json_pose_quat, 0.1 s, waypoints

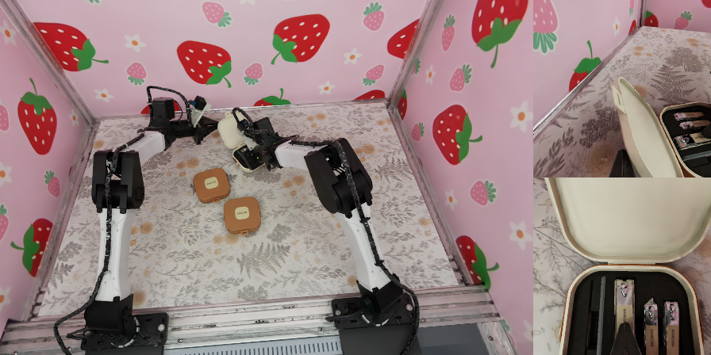R 512 -22 29, 56 38 -74, 56 -83 0, 0. L 603 82 87, 35 -89 -30, -93 -36 -1, 0. Camera -136 -45 849, 56 -2 -83, -7 -100 -2
{"right": {"position": [0.512, -0.022, 0.029], "rotation": [0.105, -0.891, -0.273, -0.348], "gripper": 0.000}, "left": {"position": [0.603, 0.082, 0.087], "rotation": [0.329, 0.664, -0.458, 0.491], "gripper": 0.000}}

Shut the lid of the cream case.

{"right": {"position": [0.510, -0.022, 0.033]}, "left": {"position": [0.601, 0.079, 0.091], "rotation": [0.328, 0.666, -0.459, 0.488]}}
